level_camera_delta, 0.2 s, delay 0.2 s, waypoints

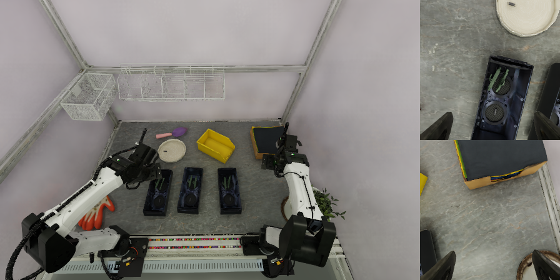R 299 713 428, 11 88 47, 98 -1 -21, 91. L -283 712 379, -7 91 41, 98 -2 21, 90. Camera 877, -1 78 63, 100 1 0

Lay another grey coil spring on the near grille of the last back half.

R500500500500500500501 L469498517503507501501
